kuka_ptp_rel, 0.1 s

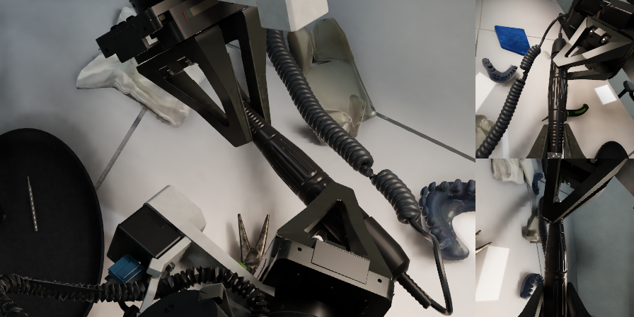R joints 78 90 33 14 56 -40, 205 -23 106, 90 22 -38, 42 -12 90, 22. L joints -22 117 74 -63 63 83, 239 52 99, -45 -77 -44, -88 30 38, 15. Camera -24 -77 753, 34 17 -93, 47 -88 1

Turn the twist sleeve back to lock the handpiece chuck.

R: GRIP(0.0)
L: PTP_REL {A1 -0.03, A2 -0.07, A3 -0.08, A4 0.16, A5 -0.05, A6 -0.13}
L: GRIP(0.0)
